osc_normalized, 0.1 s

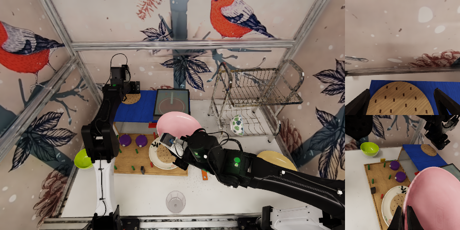R 227 74 292, 56 69 -46, 83 -47 30, 6. L 657 305 218, 81 -1 -58, -2 -100 -1, 89. Camera -48 61 797, 64 0 -77, -1 -100 -1

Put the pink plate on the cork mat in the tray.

[-0.020, 0.018, -0.079, -0.049, -0.012, 0.012, 1.00, 0.000, 0.000, 0.000, 0.000, 0.000, 0.000, -0.98]
